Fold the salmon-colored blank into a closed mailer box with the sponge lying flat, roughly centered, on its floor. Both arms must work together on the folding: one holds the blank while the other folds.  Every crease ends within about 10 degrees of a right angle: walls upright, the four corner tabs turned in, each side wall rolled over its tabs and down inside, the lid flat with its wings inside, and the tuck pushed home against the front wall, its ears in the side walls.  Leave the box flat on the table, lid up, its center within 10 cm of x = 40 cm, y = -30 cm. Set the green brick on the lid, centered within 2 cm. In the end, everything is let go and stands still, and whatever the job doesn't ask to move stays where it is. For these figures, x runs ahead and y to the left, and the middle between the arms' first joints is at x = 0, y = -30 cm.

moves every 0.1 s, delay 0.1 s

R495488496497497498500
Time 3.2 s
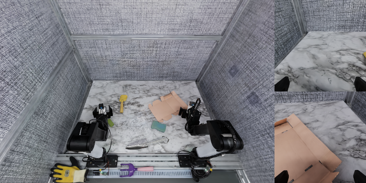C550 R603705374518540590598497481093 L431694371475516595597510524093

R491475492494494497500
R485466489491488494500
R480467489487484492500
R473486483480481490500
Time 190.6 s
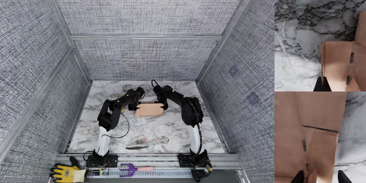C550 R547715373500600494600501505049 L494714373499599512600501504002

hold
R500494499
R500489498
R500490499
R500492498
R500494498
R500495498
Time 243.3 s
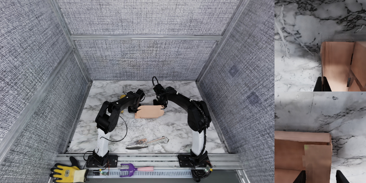C550 R540707372488599509599512507038 L494714369499599512600500504002

R506524501499502489490
R505519502499502491484
R505516502499501492489
R505517502499501493488
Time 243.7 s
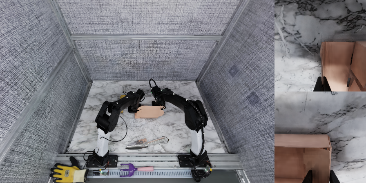C550 R540710372494599510600505506019 L494714369499599512600501504002

R505519500499501495493
R505521499498501496495
R504523499498501496500
R504523499498501496494
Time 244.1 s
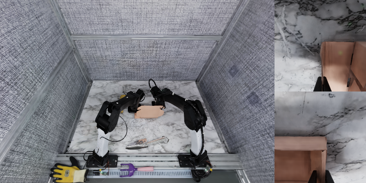C550 R540711373496599510600503506012 L494714369499599513600501504002

R504523498498501496495
R504522498497501497500
R503522497497500497500
R503522497497500497500
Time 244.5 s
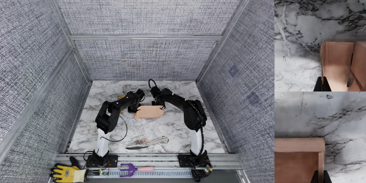C550 R540711373497599511600502505007 L494714369498599513600501504002

R503522497497500497500
R503521497497500498500
R503521497497499498500
R501520497497499499500
R501519497497499499500
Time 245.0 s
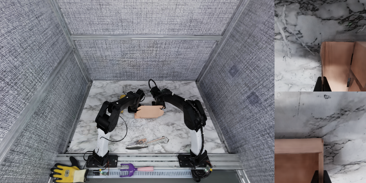C550 R541712373498599511600501504007 L494714369498599512600501504002

R501519497497499499500
R501519497497499499500
R501519497496499499500
R501519497497499499500
R501519497497499499500
R501519497497499499500
R501519497496499499500
R501519497496499499500
R501519497497499499500
R500513498497498499507
R499508499496497499507
R500510499496497499505
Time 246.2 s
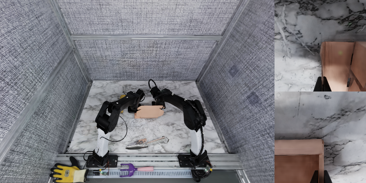C550 R541714373499599510600501505012 L494714369499599512600500504002

R500506499498498500500
R499502500
R499503500
R500503499
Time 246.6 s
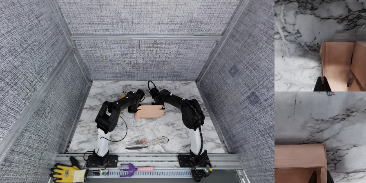C550 R541716374499599510600500506012 L494714369499599512600500504002

R501503497
R501503497
R501503497
R501502497
R501502497
R501502497
R501502497
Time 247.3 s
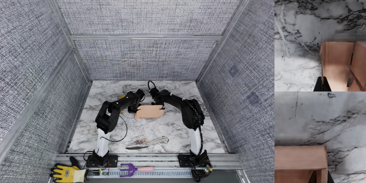C550 R541716374499599510600501506012 L494714369499599512600500504002

R501502497
R501501498
R501500498
R501500499
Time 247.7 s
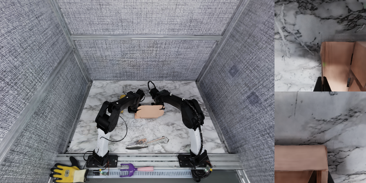C550 R541717373499600509600501507012 L494714369499599512600500504002

hold
hold
hold
R502500499499500499494
R502500500500500499494
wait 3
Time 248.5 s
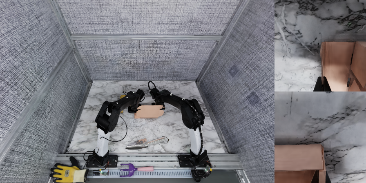C550 R542717373499600508600500506006 L494714369499599512600501504002

hold
R499499500500499500507
hold
L501500500500499500521
L501500500500499500521
L501500500500500500515
hold
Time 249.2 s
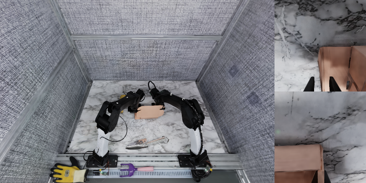C550 R541717373499600508600500507005 L494714369499599513600501504021

hold
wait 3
L502493497495501493505
L504485496491502486505
L505478495488503480519
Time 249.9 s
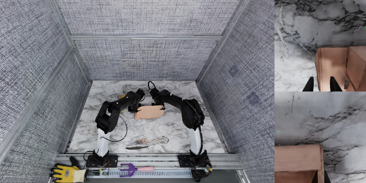C550 R541717373499600508600500508005 L496713369504599510600496503026

L503474495487503477516
L506480493487504477533
L513487491488505477525
L516497489491506482527
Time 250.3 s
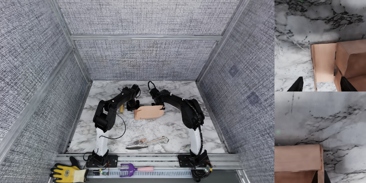C550 R541717373499600508600500508005 L497707369524597500597476505066

L514506490493505487514
L509509493495504492508
L504514495496503495500
L501518495496502497500
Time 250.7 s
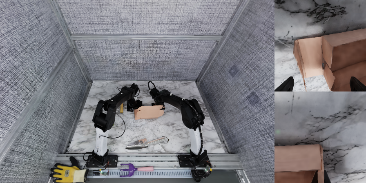C550 R541717373499600508600500507005 L501706368533594496594467503080

L499522495496502498500
L498523495496502499500
L498523496496502499500
L498522496497501499500
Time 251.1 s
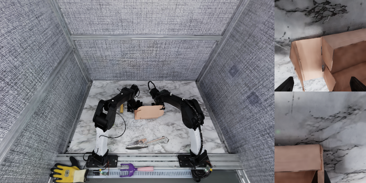C550 R541717373499600508600500507005 L501709368534594495594466503080

L498520496497501499500
L497517496497501499500
L498514497497501499500
L498513496497501499500
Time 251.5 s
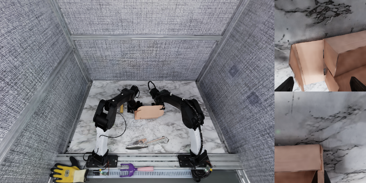C550 R541717373499600508600500507005 L501711368534594496594466503080

L497513495496501499500
L497514495496501499500
L497512495496501499500
L497507498
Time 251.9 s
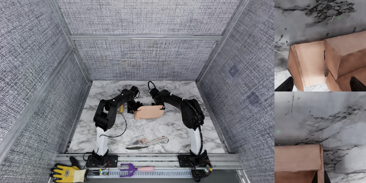C550 R541717373499600508600500507005 L501714367534594493594466503080

L499502500
hold
hold
hold
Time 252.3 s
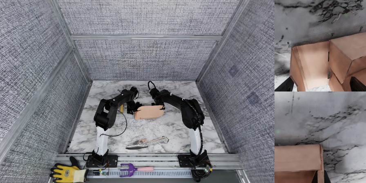C550 R541717373499600508600500507005 L500714367535593492594465503080

hold
L497499495499498500500
L494499489497495500500
L489499489497495500500
L487493493499496500500
L488493495499497501500
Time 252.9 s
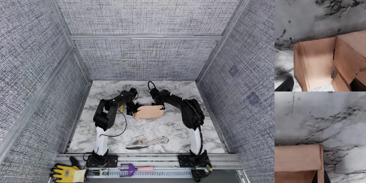C550 R541717373499600508600500507005 L498716365536593490593464506080

L492493496
L495493497
L495493496
L500492497501498499500
L505490498502498497500
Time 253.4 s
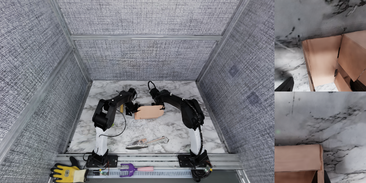C550 R541717373499600508600500507005 L497716364536593490593464507080

L507486501504497493500
L509481506507496488500
L506479511509495485500
L503479516511494484500
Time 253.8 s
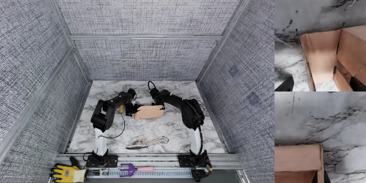C550 R541717373499600508600500507005 L498715363542590492591458508080

L502480520512494484500
L505483517510496487500
L507484517510497489500
L507485517510497490500
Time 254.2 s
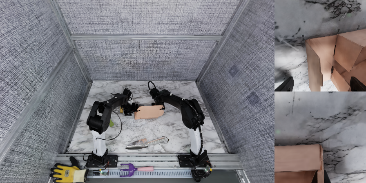C550 R541717373499600508600500507005 L497713366552586500585449509080

L505485516510496490500
L503485517510495490500
L504484516510496492500
L505484514508497494500
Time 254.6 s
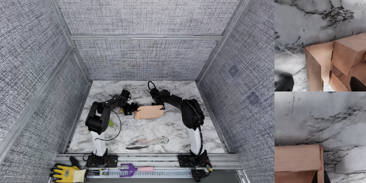C550 R541717373499600508600500507005 L496714369556582506582443510080

L506485512507498495500
L505485509506499496500
L505486508505499496500
L504486507504499497500
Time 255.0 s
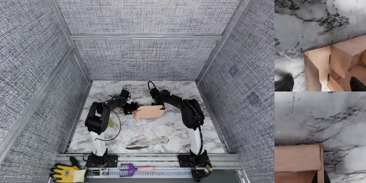C550 R541717373499600508600500507005 L497713370558581509581442509080

L504488506504499497500
L502491504503500498500
L502495503
hold
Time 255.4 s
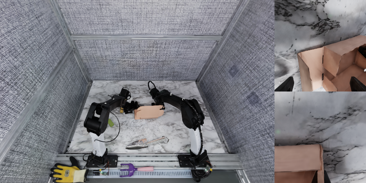C550 R541717373499600508600500507005 L498710371560579512579439507080

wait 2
L503505501
L507509501
L509511501
L510514500
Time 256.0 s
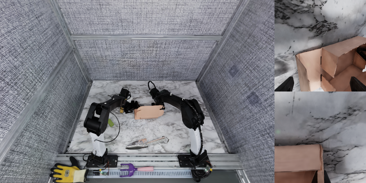C550 R541717373499600508600500507005 L498709373560578514578438507080

L509515498
L510515496497500502500
L509513496497500502500
L508510496497500502500
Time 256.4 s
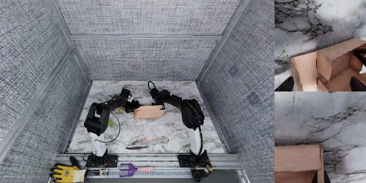C550 R541717373499600508600500507005 L501709373561578515578437506080

L506506497497500503500
L506502498497501503500
L507498499498501503500
L507496499498501503500
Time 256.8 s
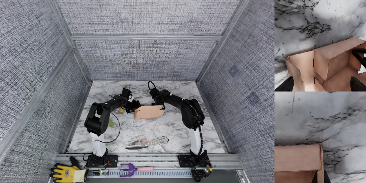C550 R541717373499600508600500507005 L502707373562577514577437507080

L506499497498501503500
L505501496497501503500
L499504496498500503500
L494506497498500503500
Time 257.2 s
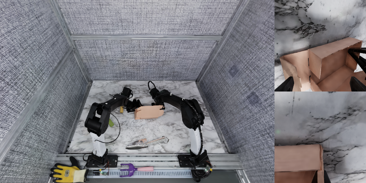C550 R541717373499600508600500507005 L503706373562578514577437507080

L494507497498500503500
L494510496498501503500
L493512495498501503500
L492515495498501503500
L491516495498501503500
L493517496499501503500
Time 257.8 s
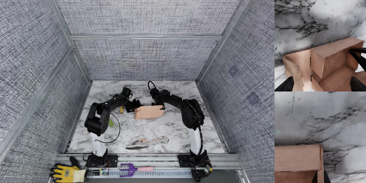C550 R541717373499600508600500507005 L501707372561578513578438509080

L495517497
L496516498
L497514499
L497512499
